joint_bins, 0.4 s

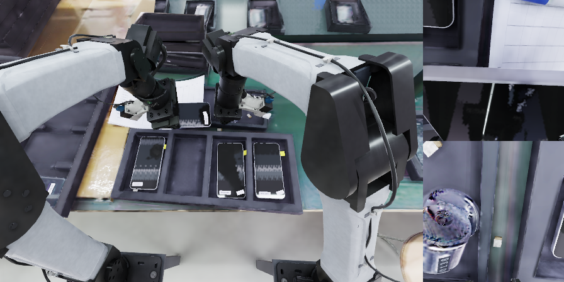R joints 29 125 104 -62 -2 118, 393 -8 71, 8 8 -99, -100 -2 -9, 28. L joints -9 103 77 -48 12 -109, 380 129 101, 22 -25 -94, 97 17 18, 76. Camera 50 2 551, 48 4 -88, 4 -100 -3

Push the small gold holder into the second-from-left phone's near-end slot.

128 130 132 124 128 129 0 128 128 128 128 128 128 165
